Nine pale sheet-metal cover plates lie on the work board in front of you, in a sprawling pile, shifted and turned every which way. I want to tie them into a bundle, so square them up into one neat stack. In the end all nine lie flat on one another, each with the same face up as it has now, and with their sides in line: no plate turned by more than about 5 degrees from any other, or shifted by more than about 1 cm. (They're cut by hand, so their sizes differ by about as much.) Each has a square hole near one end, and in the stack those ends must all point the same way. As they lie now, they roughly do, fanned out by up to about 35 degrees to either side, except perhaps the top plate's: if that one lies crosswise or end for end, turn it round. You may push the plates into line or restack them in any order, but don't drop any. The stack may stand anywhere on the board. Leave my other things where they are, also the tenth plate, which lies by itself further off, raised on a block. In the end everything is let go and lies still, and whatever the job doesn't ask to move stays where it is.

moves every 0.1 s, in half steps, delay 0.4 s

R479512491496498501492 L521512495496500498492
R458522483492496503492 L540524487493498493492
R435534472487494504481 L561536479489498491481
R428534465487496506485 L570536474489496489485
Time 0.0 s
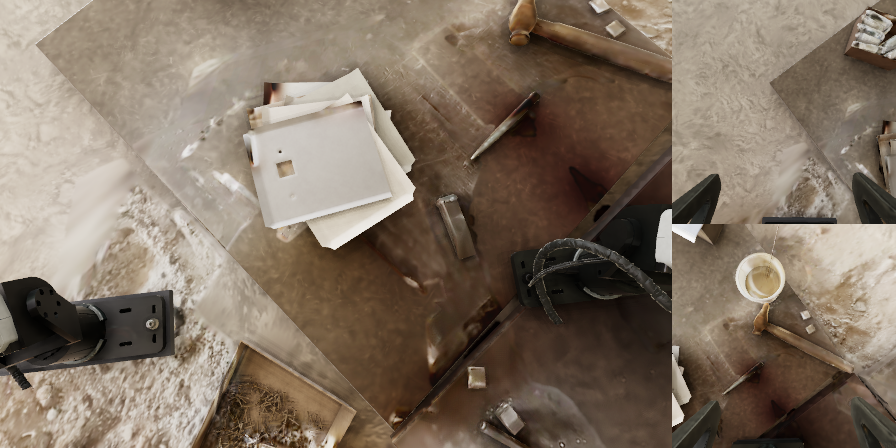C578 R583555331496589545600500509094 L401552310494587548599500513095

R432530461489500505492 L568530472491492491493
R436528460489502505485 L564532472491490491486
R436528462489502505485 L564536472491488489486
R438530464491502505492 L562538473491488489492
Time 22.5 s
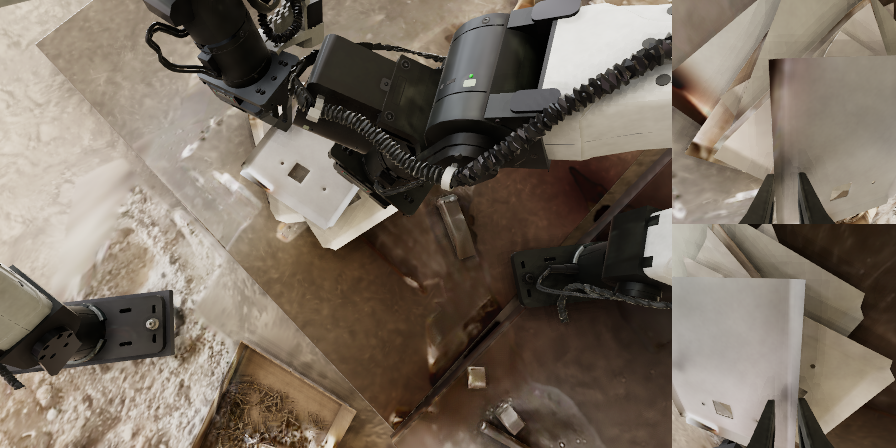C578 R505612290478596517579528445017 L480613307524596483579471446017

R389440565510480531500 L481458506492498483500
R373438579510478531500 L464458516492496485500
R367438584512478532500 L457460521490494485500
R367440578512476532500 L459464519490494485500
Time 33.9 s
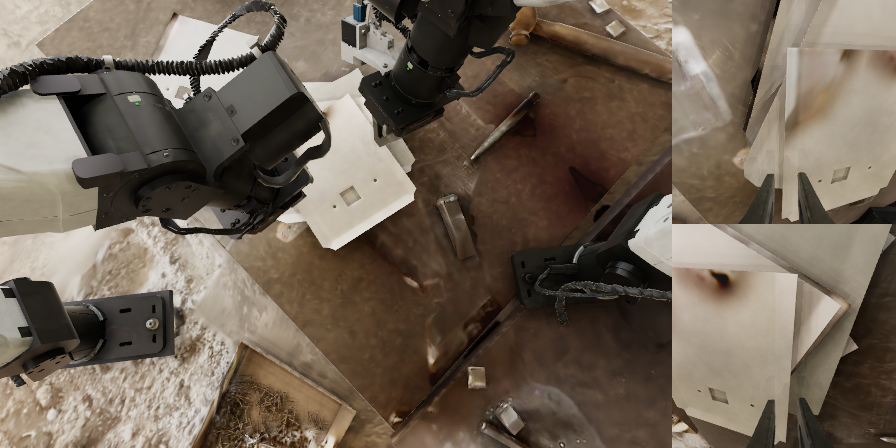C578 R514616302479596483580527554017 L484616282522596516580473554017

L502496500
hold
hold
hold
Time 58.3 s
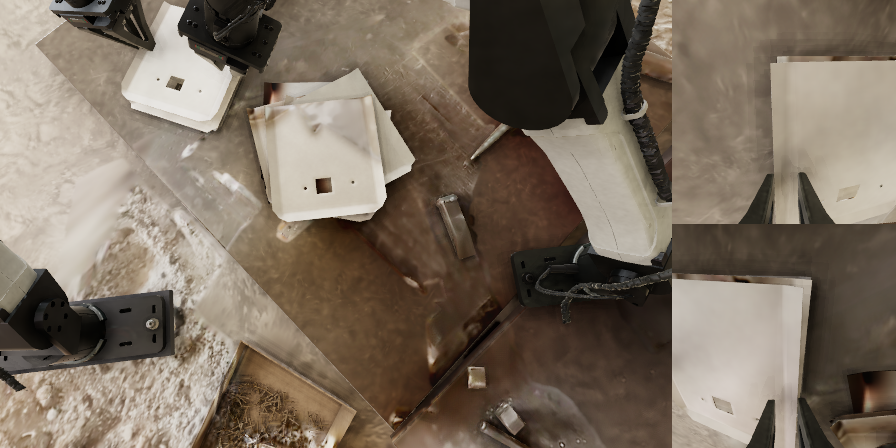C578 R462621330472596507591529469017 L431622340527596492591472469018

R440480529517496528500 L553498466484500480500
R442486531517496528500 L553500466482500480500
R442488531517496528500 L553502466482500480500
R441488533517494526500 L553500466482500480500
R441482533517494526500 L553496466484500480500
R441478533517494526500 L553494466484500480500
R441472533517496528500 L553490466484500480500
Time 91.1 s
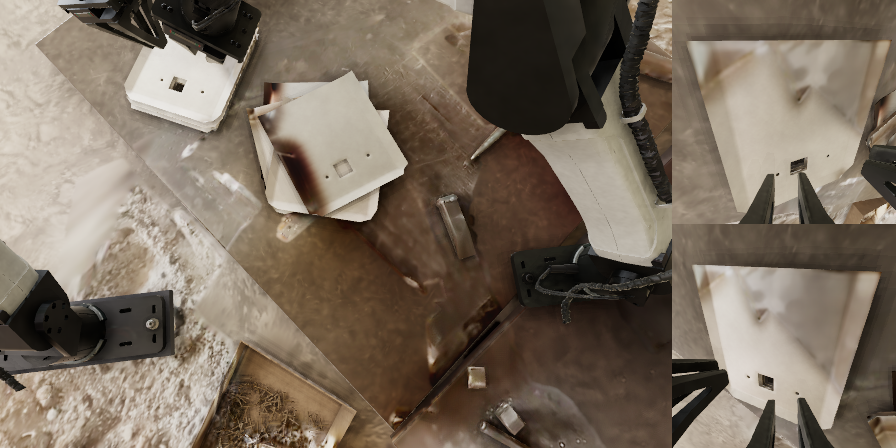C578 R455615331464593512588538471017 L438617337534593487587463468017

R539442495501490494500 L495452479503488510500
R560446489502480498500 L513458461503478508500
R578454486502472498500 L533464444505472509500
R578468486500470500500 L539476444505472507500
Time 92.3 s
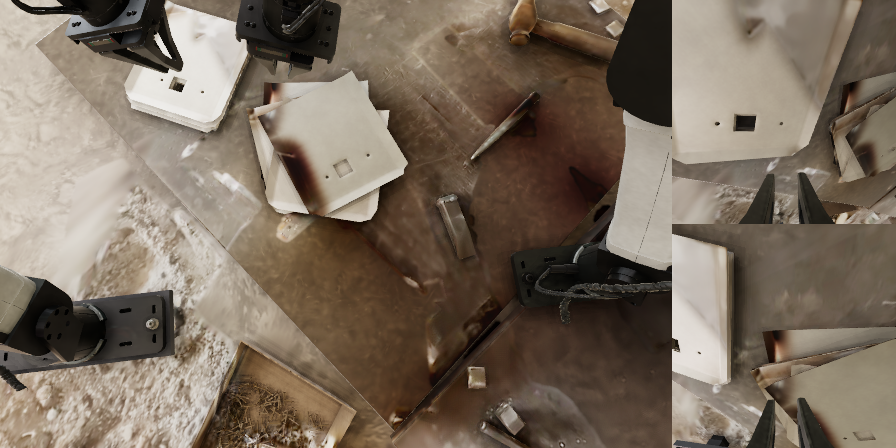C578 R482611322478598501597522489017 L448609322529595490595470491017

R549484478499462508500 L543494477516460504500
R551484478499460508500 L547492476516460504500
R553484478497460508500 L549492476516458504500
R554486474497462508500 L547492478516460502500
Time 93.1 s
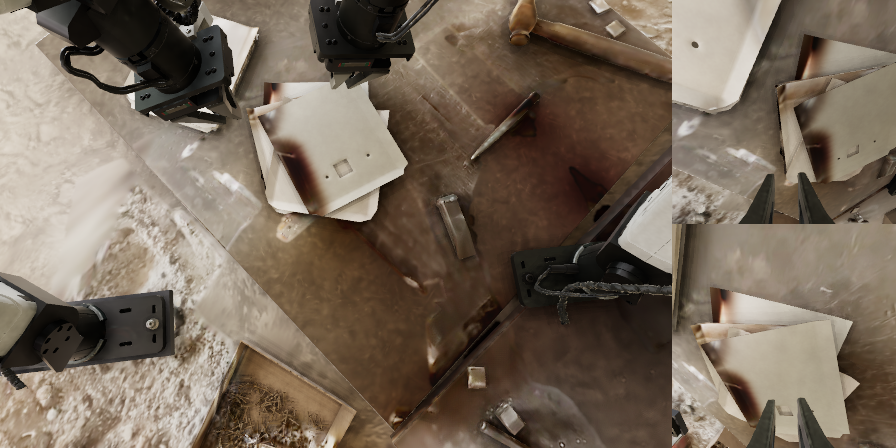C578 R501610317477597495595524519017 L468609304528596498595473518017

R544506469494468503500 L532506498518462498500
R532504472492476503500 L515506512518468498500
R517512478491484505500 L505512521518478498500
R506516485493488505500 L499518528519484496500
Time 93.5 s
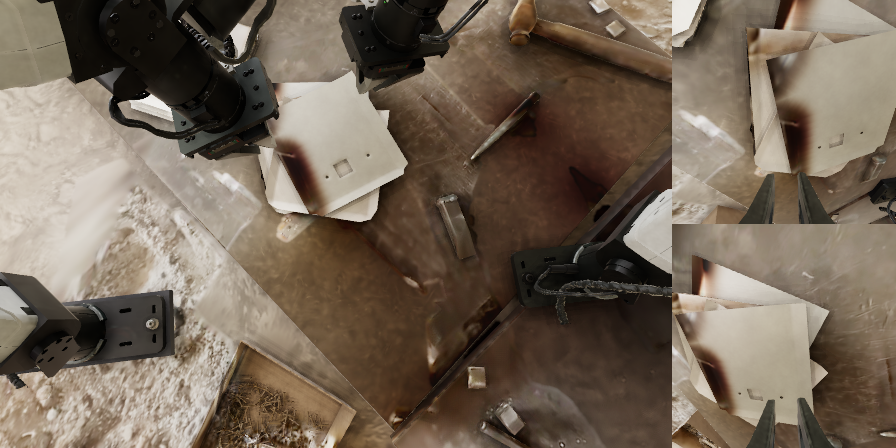C578 R509610315476597493591525534017 L479609295525597501592475532017

R502520486493492505500 L497524528518490498500
R497518494495494507500 L497524526516492498500
R495510495495496507500 L499514528516494498500
R495512495495496507500 L499516526516496498500
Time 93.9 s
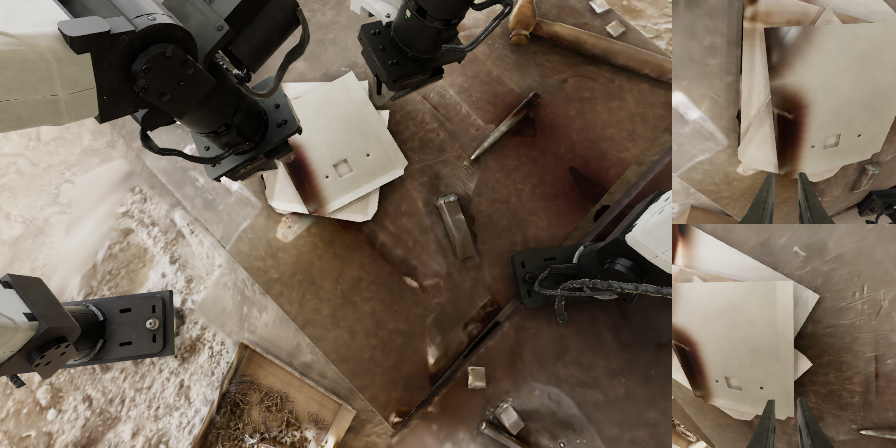C578 R514613313479597489588524542017 L482612293524597504588476542017

R497514494493496505500 L497520524514496500500
R497520492493496505500 L495526522514496502500
R497522492493496505500 L495528522514496502500
R497522492492496503500 L493526521514496502500
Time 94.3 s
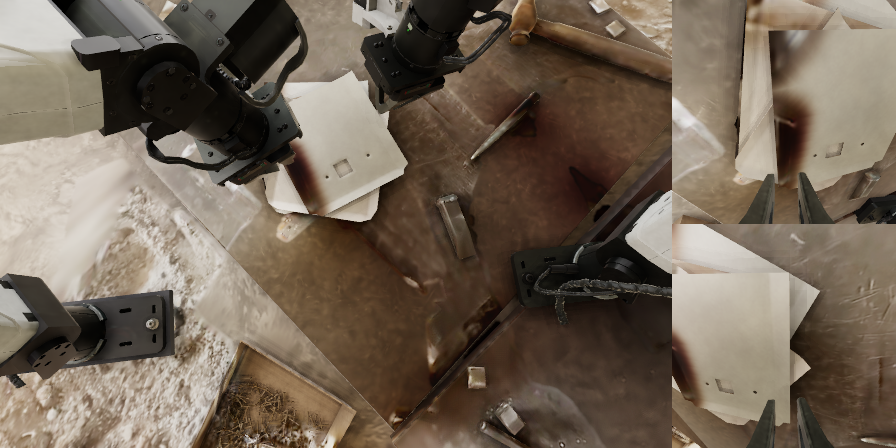C578 R514615312478597489587524543017 L482614293525597506587475543017

R497516494492496503500 L493520521514496502500
R497514494492496503500 L495514522514496502500
R499514492492496503500 L495510522514496502500
R499514490490496503500 L493510521514496502500
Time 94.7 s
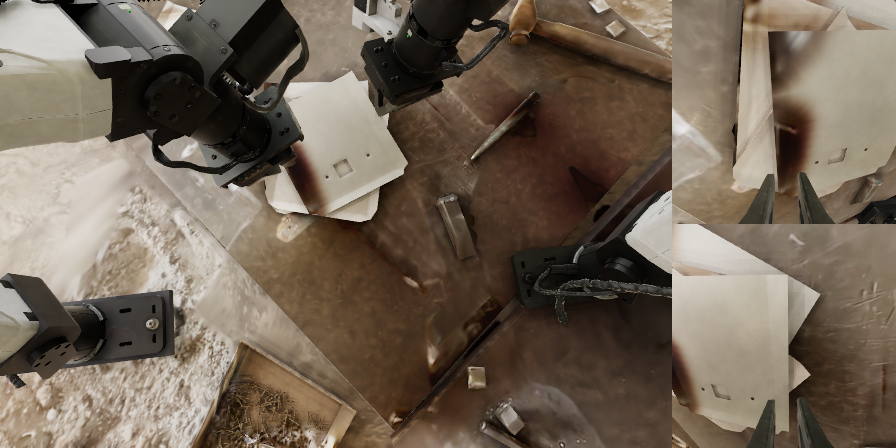C578 R514617312478597490587525543017 L482617293526596506586474543017

R501514488490496501500 L494510519512496501500
R501512490490496501500 L494510519512496501500
R501512490490496501500 L494506517512498501500
R501508492492498501500 L498502516510498501500
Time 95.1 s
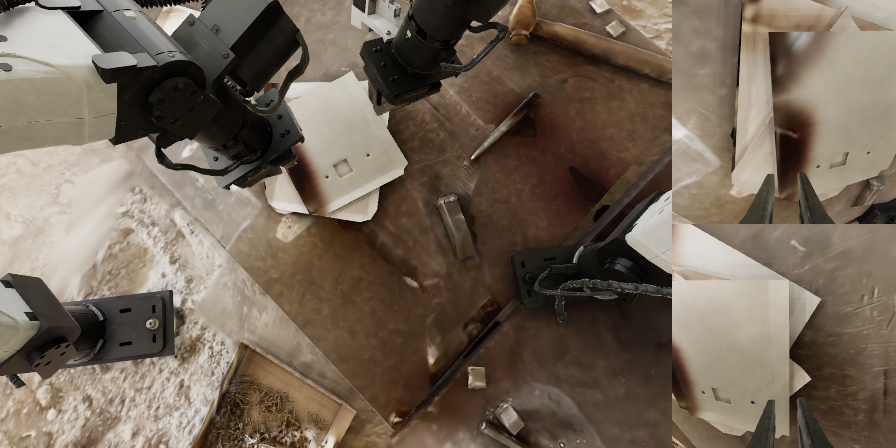C578 R514618313477597491587525543017 L483617293526596507586474543017

R501502494 L499498512506498501500
L501496506
hold
hold
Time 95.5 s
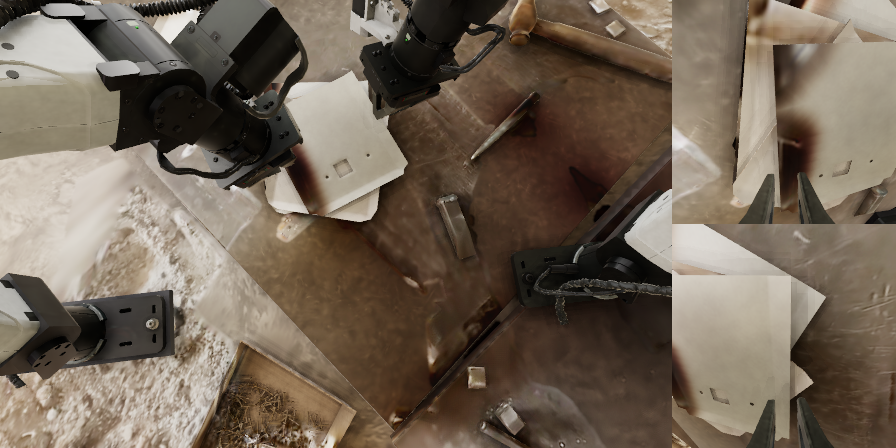C578 R514619312476596487586527543017 L482619295525596511586473543017

hold
R504506500 L502504500
R504512499 L502510500500502498500
R506516499500502498500 L502516500
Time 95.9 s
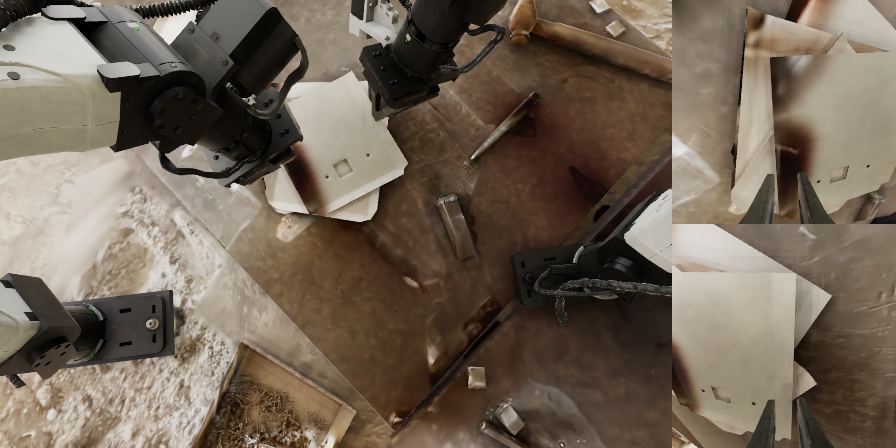C578 R513619312475596486585528543017 L482619296524596513586472543017

R504520499 L500522498
R500522502 L500524496
R497518506 L500520498
R497512506 L500514498
R495506505 L500510498
R497504506 L499508496
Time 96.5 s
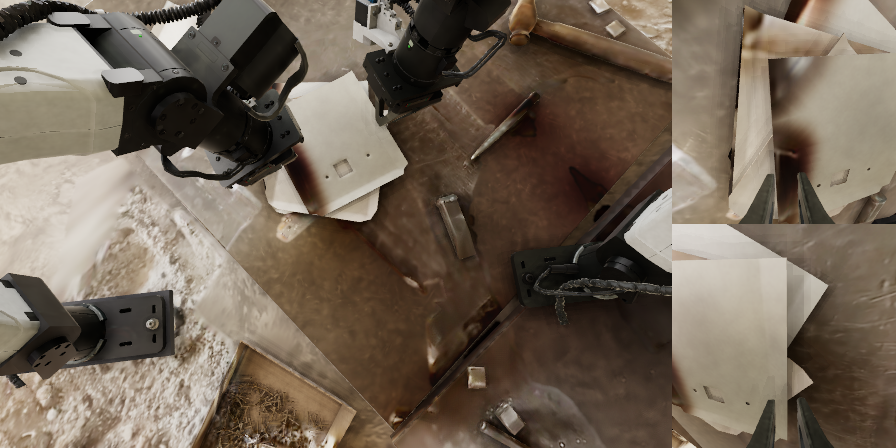C578 R515621310477596485586528543017 L482620296525596514586471543017

R497504506 L499510496
R498504504 L497508496
R498504504 L499506496
R500504502 L500502498
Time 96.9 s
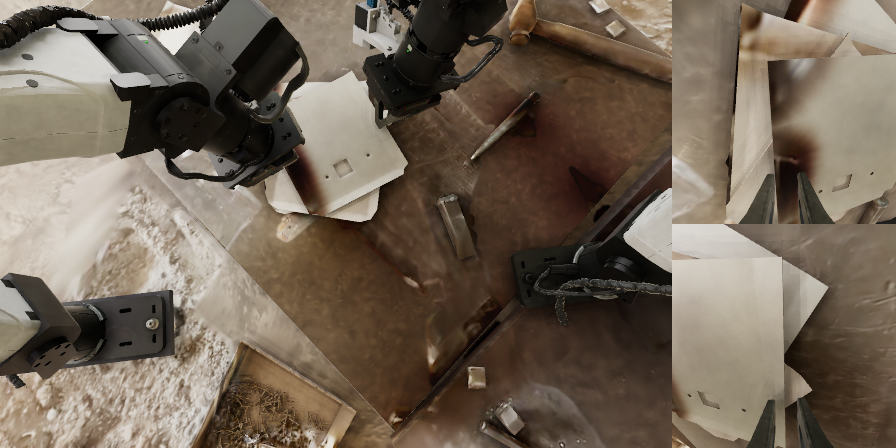C578 R515622311476596485586528543017 L482622296526596514586471543017

R500504502
R500504502
R500504502
R500504502
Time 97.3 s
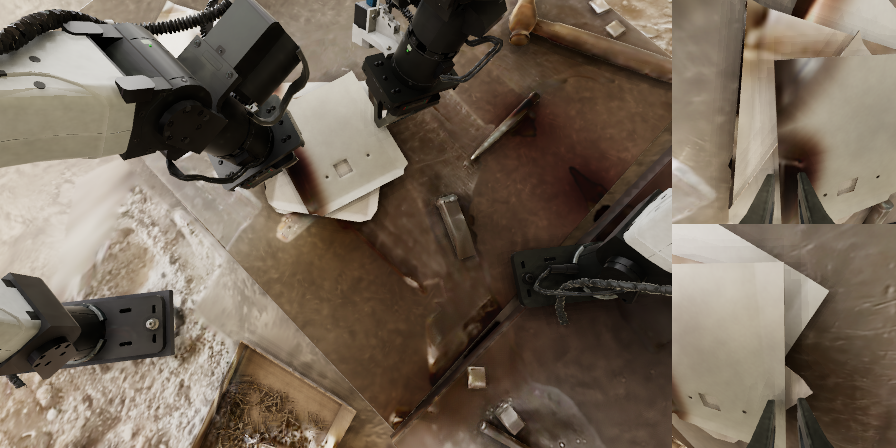C578 R514623311476596485586528543017 L482623296525596513586472543017

hold
R494502499 L506498501
R488500497 L512496503
R484500496 L517496508
R479500493 L523496511
R473498493501496504500 L532490518503500492500
R469496492501494510500 L537486523508502485500
R457494489498492516500 L555476531515502478500
R450490484495490522500 L573468543520504468500
R452484482493490521500 L569460541520504470500
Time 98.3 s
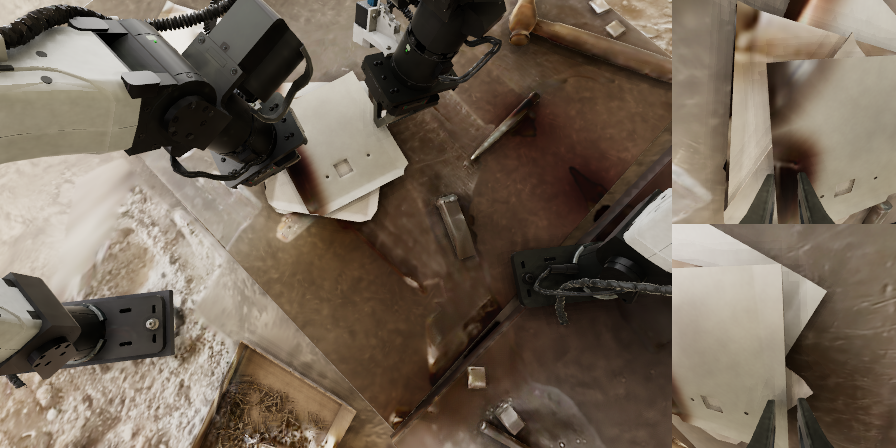C578 R514623311476596486587528541017 L483623297525596513586472543017

R452480482494490519500 L568454541520504470500
R452462482494490519500 L568436541520504470500
R452444482494490519500 L566416538520504470500
R448428483494492519500 L561402542518506472500
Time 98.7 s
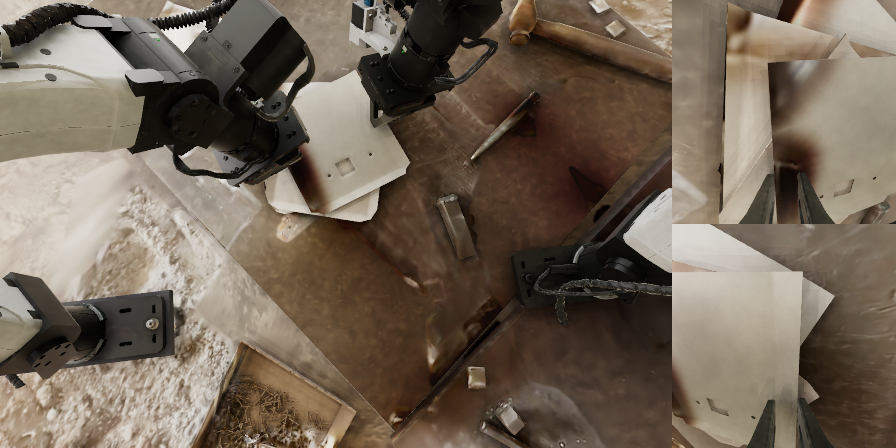C578 R513623311475596486586528542017 L483623297525596513586471543017

R443414487495494522500 L555388545518508472500
R435410492497498522500 L544386550520512472500
R426412495497502524500 L536388553520516470500
R407420501499510524500 L516402563520524470500
R394432507501516524500 L501416571518534470500
R386444512499520524500 L493426574518540470500
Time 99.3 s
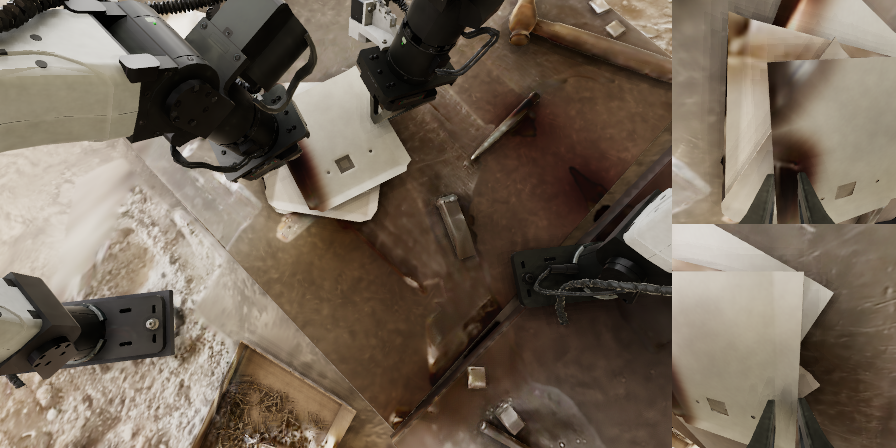C578 R513619311476596485587528541017 L483620298524596512587473542017

R381454515499524524500 L489432573518544472500
R379456519501526524500 L487438573517546474500
R381456519503526523500 L489446569517546476500
R376452525505528525500 L488456565513548477500
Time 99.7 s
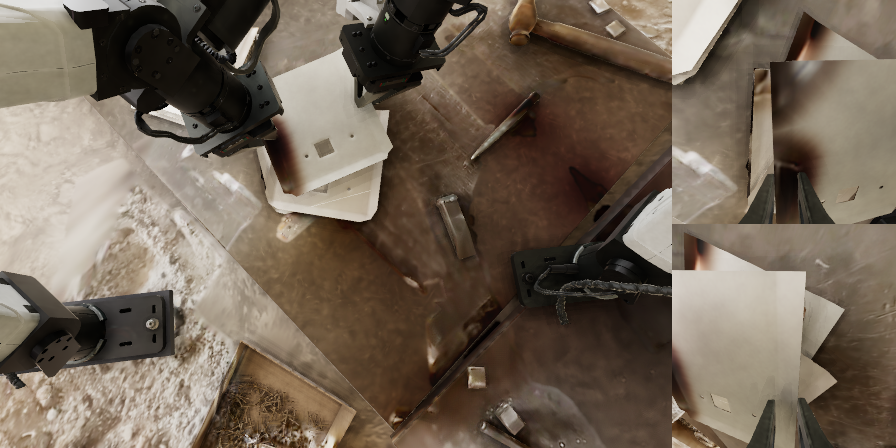C578 R506614314474596489590529534017 L475616303525596509589474536017

R370448528507528525500 L482462560509550477500
R367446532507528527500 L483464556507548477500
R363444535509530527500 L479464552505550476500
R361444533509532527500 L478466546501550478500
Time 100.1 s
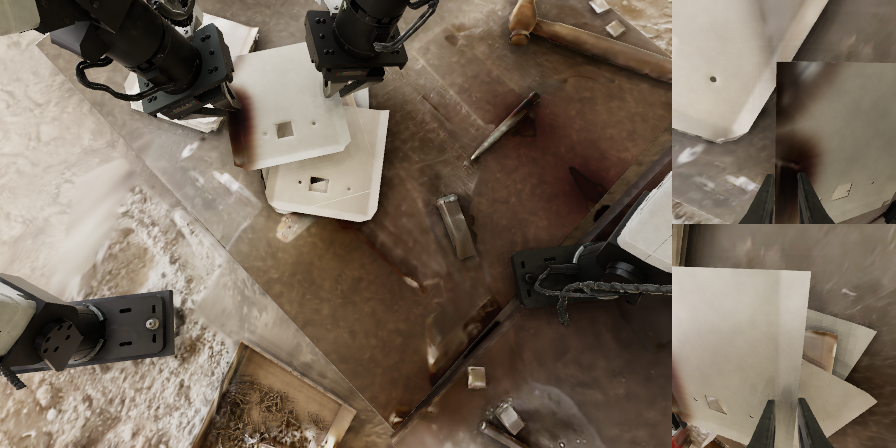C578 R496614317472596492594529519017 L464614312527596507593472522017

R365442532509532527500 L483466538499548476500
R363442531509534527500 L484468532495548475500
R361440531509534527500 L484468528493550475500
R369440532511532526500 L489468521491546475500
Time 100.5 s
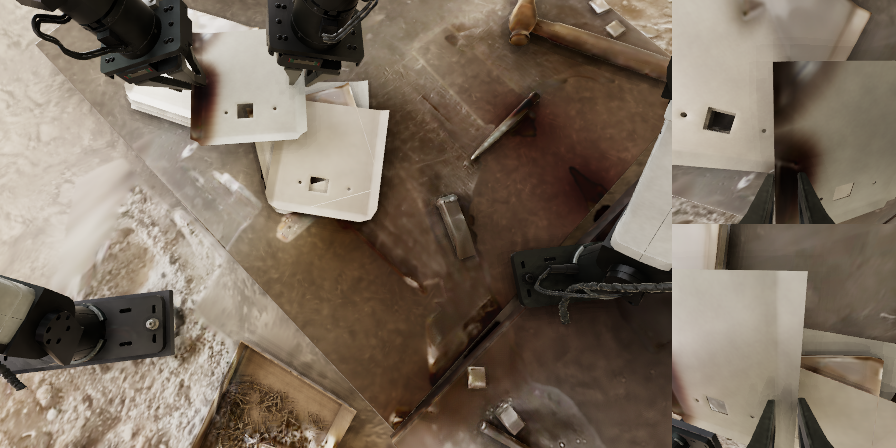C578 R485614322471596497596529503017 L452614322527596502596473506017

R373440533511532526500 L494470513487544474500
R381440532511530526500 L501470504485540474500
R389440531511526526500 L509470495483536476500
R410450525513516526500 L527480479481526475500
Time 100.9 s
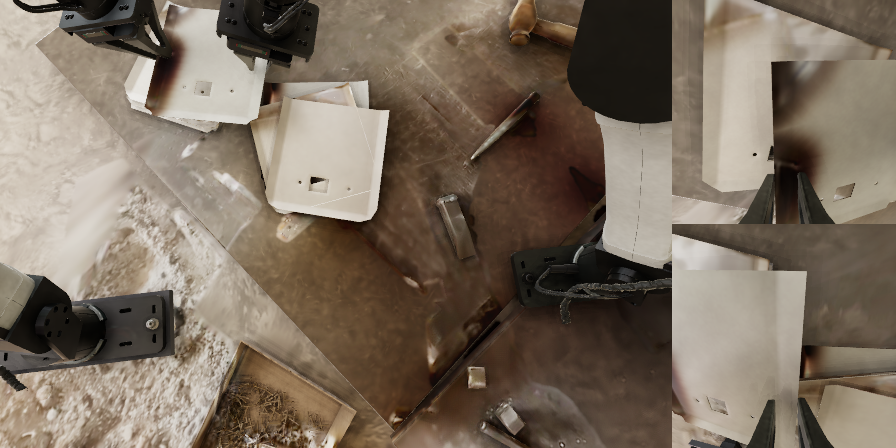C578 R472614326471596503595529486017 L440614332526597498596474488017

R429458519513508526500 L545488465481518477500
R440464515515502526500 L554496456479512477500
R441470517515500526500 L554500456478508479500
R441474519517500526500 L554504456478506479500
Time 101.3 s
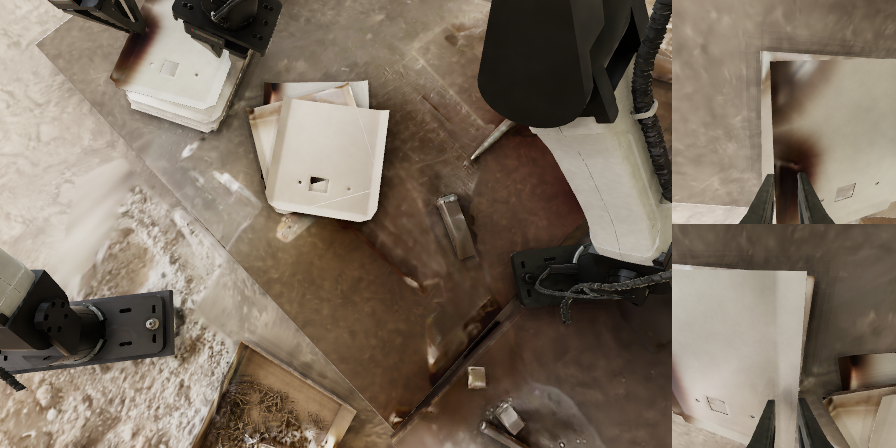C578 R462614330472596507592529472017 L431614341526596496592474472017

R439474519517500526500 L554506456478506479500
R439472519517498526500 L554508456480506479500
R439470521517498528500 L553508460483506478500
R439472521517498528500 L553510460483504478500
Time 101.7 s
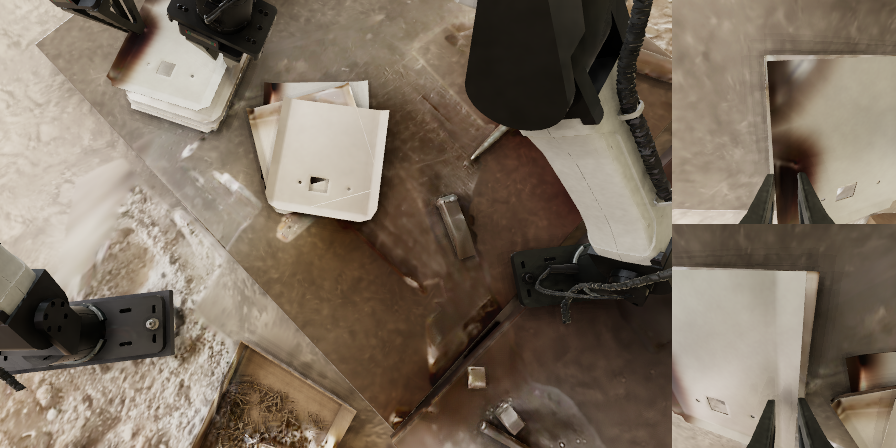C578 R461615330473596507591528469017 L431615341526596494591473468017

R439466523519498529500 L553502462482504480500
R437456522519498529500 L553496464482504480500
R437450522519498529500 L553492464482504480500
R439448523519498529500 L553490464482504480500
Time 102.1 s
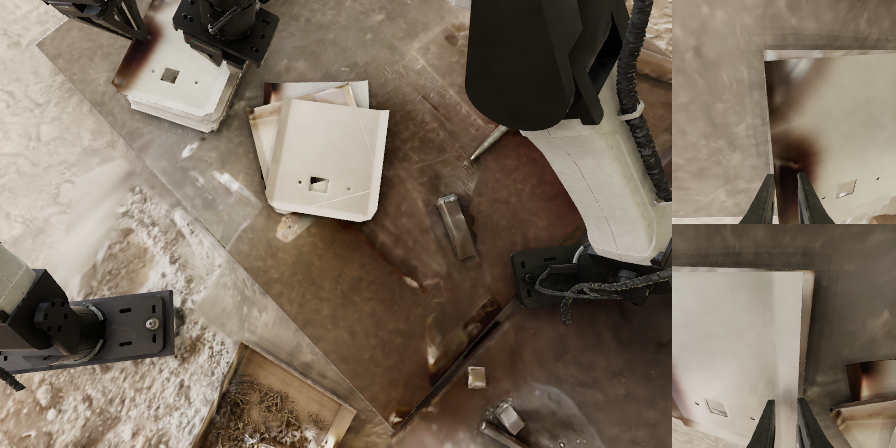C578 R461619330473596506591528469017 L431618340526596493591473468017

R437448522517498528500 L553490464483504478500
R439448523519498529500 L553490464482504480500
R439448523517498528500 L553490464482504480500
R439448523517498528500 L553488464482504480500
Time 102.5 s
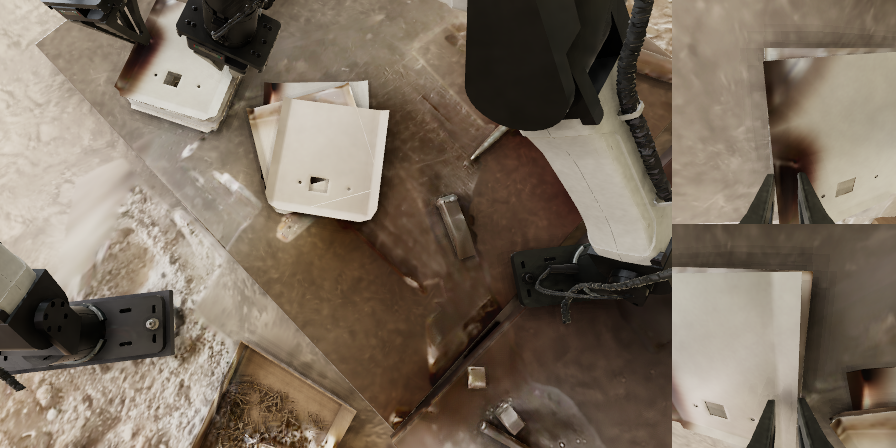C578 R462620329473596506591528469017 L431619340526596493591473468017

R438454525517498528500 L553494464482504480500
R440458525517498526500 L553500464482504480500
R440462527517498526500 L553506464482504480500
R440462527517498526500 L553504464482504480500
R440466527517498526500 L553502464482504480500
R440468527517498526500 L553502464482504480500
R440468527517498526500 L553498462484502480500
R440468527517498526500 L551496462484502480500
R440468527519498527500 L551492462482502480500
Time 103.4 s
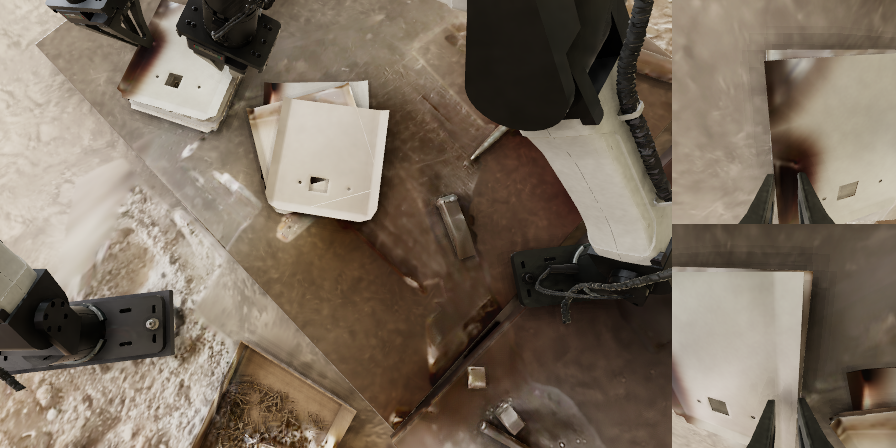C578 R462620329473596506591528469017 L431621341526596492591473468017

R440468527517498526500 L551488462482502480500
R440466527517498526500 L551488462482502480500
R440464527517498526500 L551488462482502480500
R440464527517498526500 L551488462482502480500
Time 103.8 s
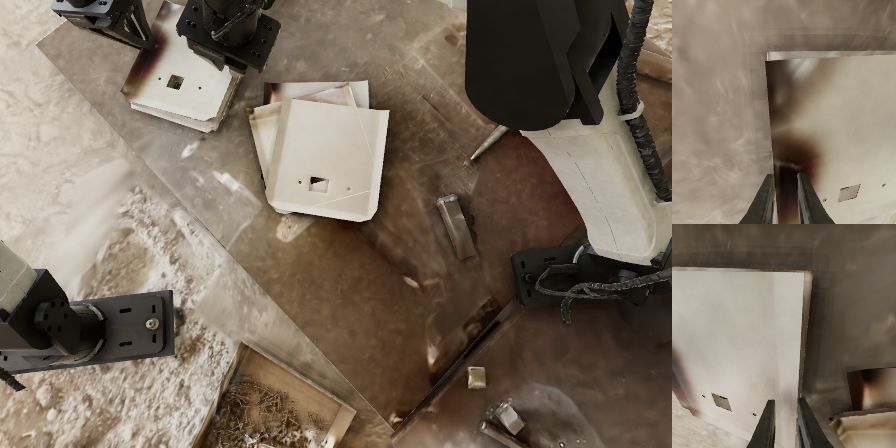C578 R461620329473596506591528469017 L431623341526596492591473468017

R440464527517498526500 L551488462482502480500
R440466527517498528500 L551482464484502480500
R440468527517496528500 L551476464487500478500
R440470525517496528500 L551470466489500478500
R438466525517494528500 L551464466489498478500
R438466525517494528500 L550460468491498479500
R440464525517494528500 L550460468491498479500
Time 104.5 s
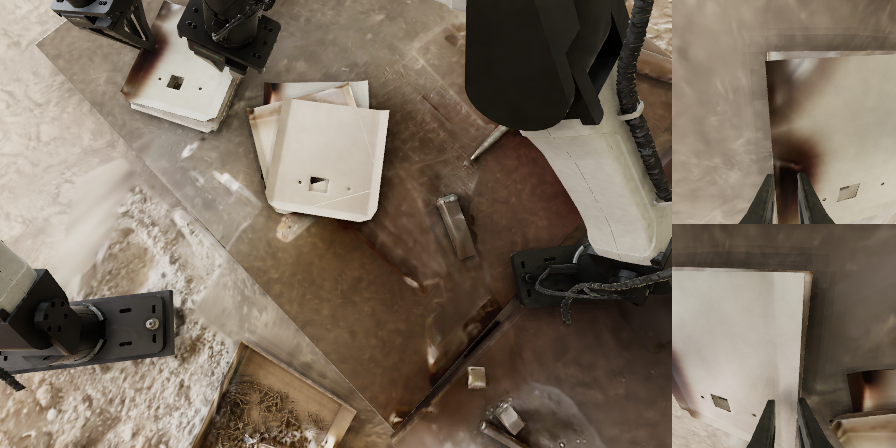C578 R462621329473596506591528469017 L431623341526596492591473468017

R440466525517494528500 L551460466491498479500
R440464525517494528500 L551460466491498479500
R440462525517494528500 L551460466491498479500
R440460525517494528500 L551460466489498478500
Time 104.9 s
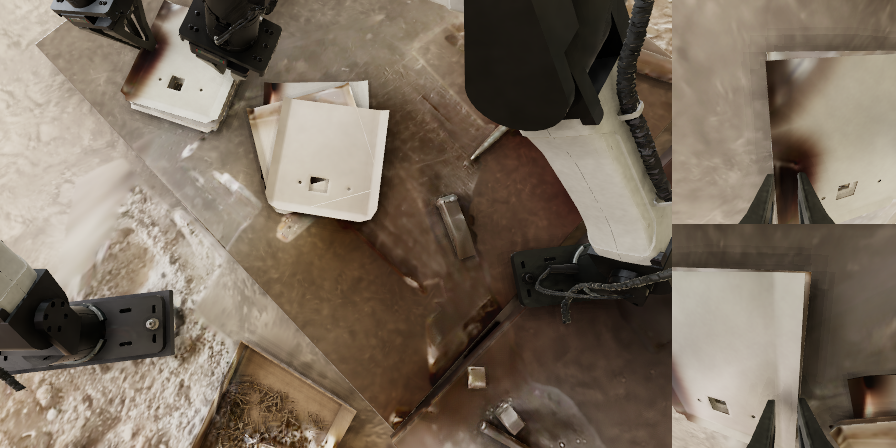C578 R462622329473596507591528469017 L431623341526596492591473468017

R440460525517494528500 L551460466489498478500
R440460525517494528500 L551460466489498478500
R440460525517494528500 L551460466489498478500
R440460525517494528500 L551460466489498478500
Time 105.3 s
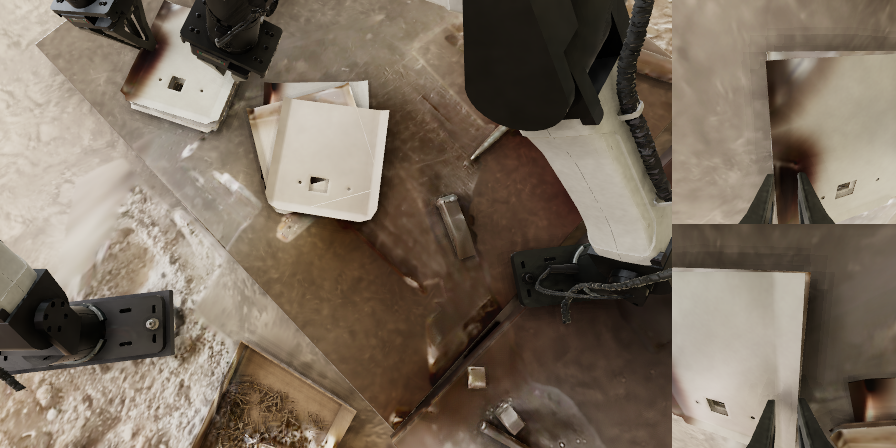C578 R462623329473596507591528469017 L431623341526596493591473468017

R440460525517494528500 L551460466489498478500
R464468516512496520500 L531468480492498485500
R487478506508496513500 L509478491495500489500
R510486497503498506500 L490486503497500494500
R534496488500500498500 L472494513500500498500
R531480490499506492500 L472480513496504500500
R530466490498512488500 L477466507494508501500
R530446490498510488500 L484450498494504501500
R532430488499508488500 L492440485494502501500
R536426484501502490500 L502442470492498501500
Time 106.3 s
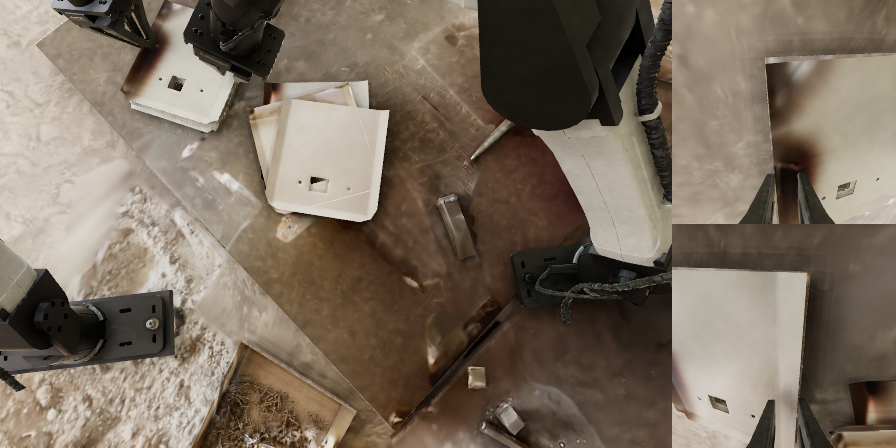C578 R462623329469595509590532469017 L431623342527596493590472466017

R543424479503500492500 L510438467494496501500
R559426467504496497500 L529442457498492502500
R578436455504494497500 L551444446502490502500
R583452452504492497500 L564452437502488502500
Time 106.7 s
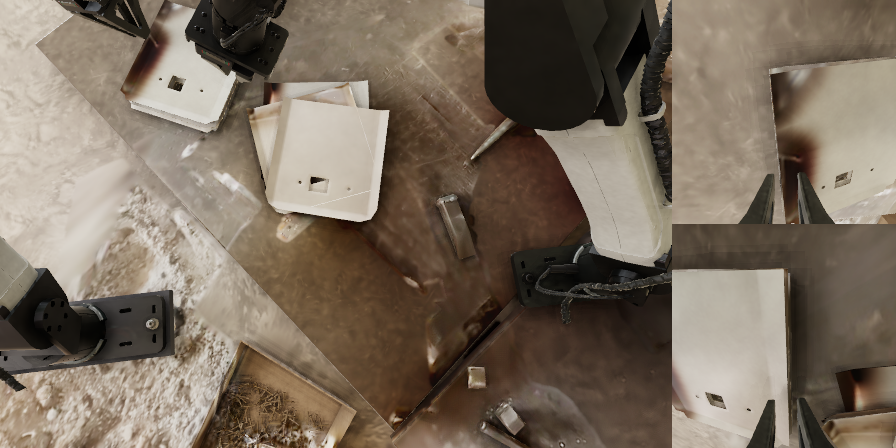C578 R464621328473596507590528465017 L430619343527596491589471463017

R570458456508490501500 L567460448506484501500
R565462460508488503500 L566466458508480501500
R563464461508486503500 L563470461510478499500
R561462461509484505500 L565468462510478499500
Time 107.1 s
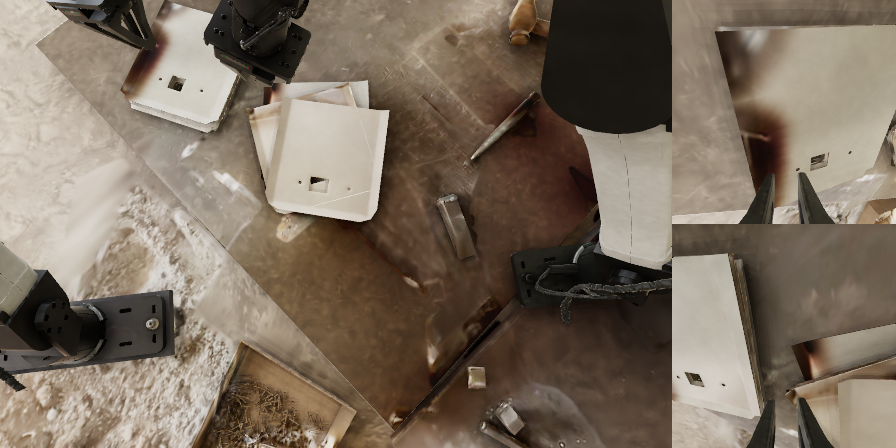C578 R473617323476597505590524465017 L436617335526595486589470465017

R561462459509484507500 L567468464510478497500
R564464458507484505500 L567468466510478497500
R562466457505486505500 L567470464510478497500
R562468457505486505500 L567470462511478495500
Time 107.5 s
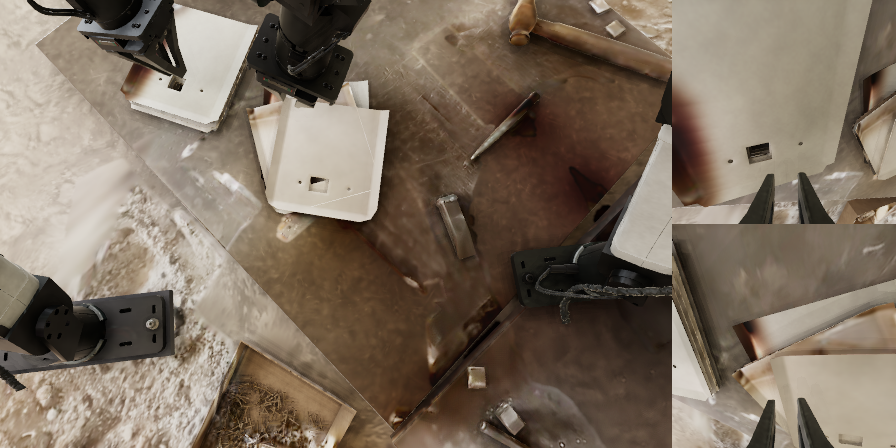C578 R485617315477597504592523468017 L447616324525596485590471468017

R564472456503484504500 L567470464511478495500
R566474454503484504500 L569470464511478495500
R566476454503484504500 L571470466509476495500
R562478453501486504500 L566472468509476495500
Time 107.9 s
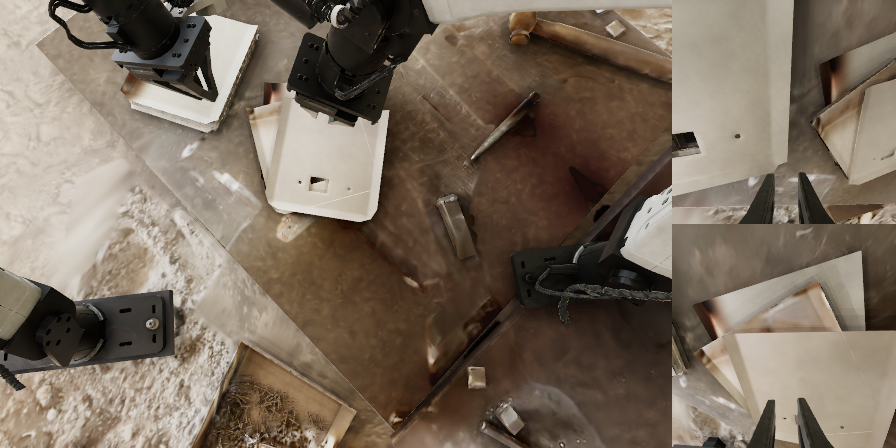C578 R495615309476597505593524472017 L458615315525596487592472471017

R544478467501488504500 L546474484509478495500
R536488472501488504500 L535480490509480495500
R533496474500488502500 L529486496510480497500
R533500474500490502500 L527488497510484497500
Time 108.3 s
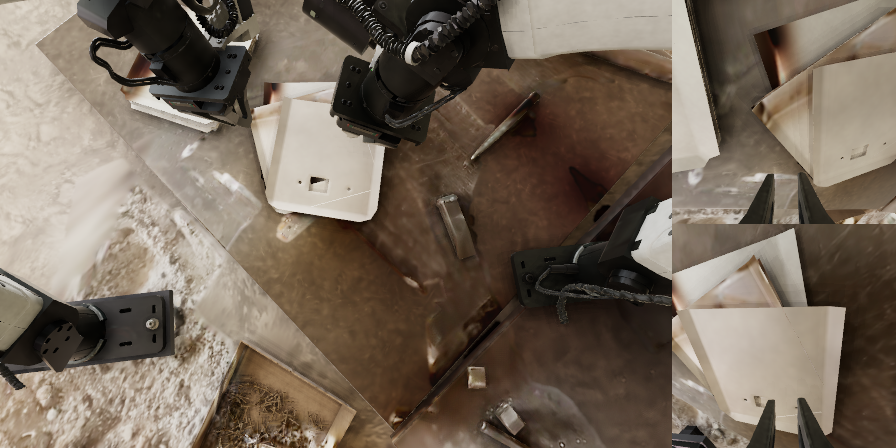C578 R506615302476597505594525477017 L470615306525596489593473475017

R520502482500492502500 L518492504510486497500
R509502491501494504500 L508494517513488496500
R503504494501494504500 L501498522512488498500
R503506494502494502500 L499498522512490498500
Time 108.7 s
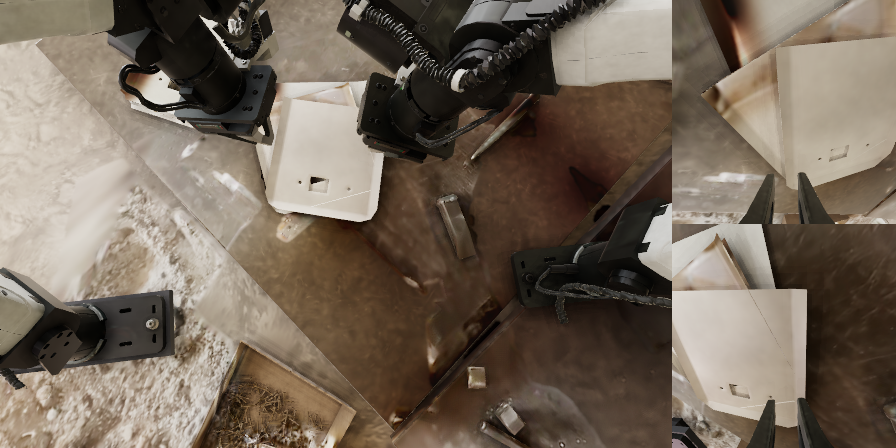C578 R512616298475597505595525480017 L476616300526596489594472479017

R503506494500494502500 L499498522510492497500
R505508495500494500500 L500502520510492499500
R507512493498494500500 L498504520510494499500
R507512493498494498500 L498502518508494499500
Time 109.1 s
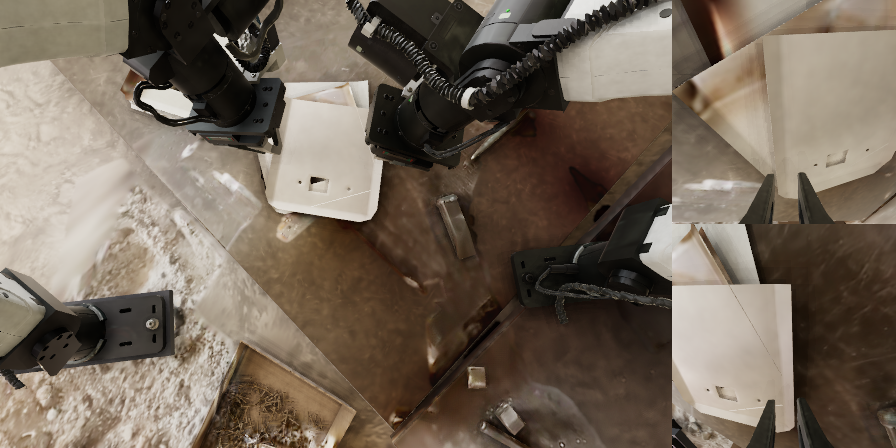C578 R513618297475597505595526480017 L478619299527596490594472481017

R507510493498494498500 L498500518508494501500
R507506493498494498500 L498496518508492501500
R509504491496494498500 L496496516506492501500
R509502491497494496500 L496496516506494501500
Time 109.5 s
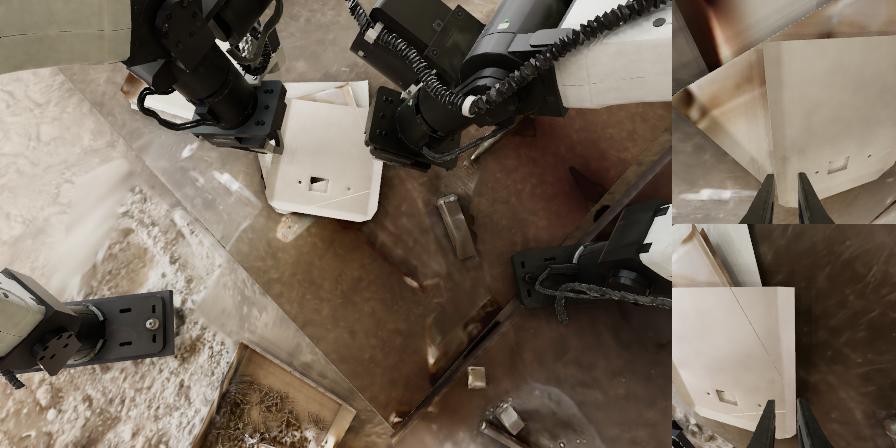C578 R513619297473596506594528481017 L478620300528596491594471481017

R511502491497494496500 L496494516506494503500
R511502491497494496500 L496494514506494503500
R511502491497496496500 L496494514504494500500
R511502491497496496500 L497494510
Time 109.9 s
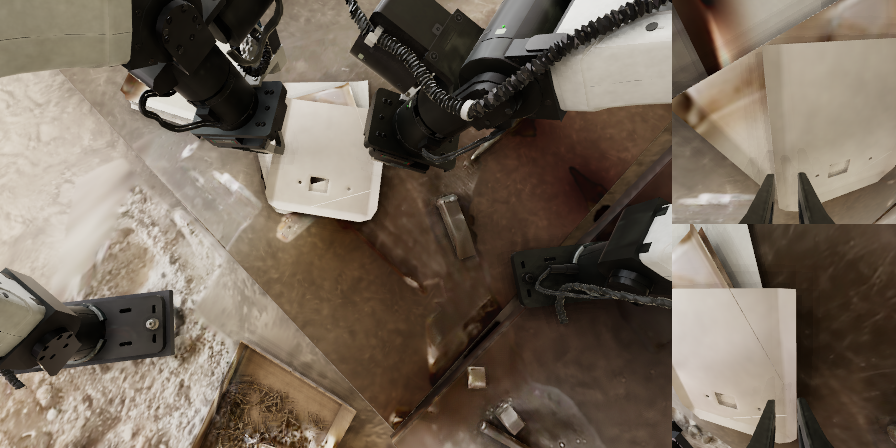C578 R513620297472596506594528481017 L478621300528596492594471481017

R509502493 L499494508
R509502495 L499494506
R507500495 L500494504
R504500497 L500494504
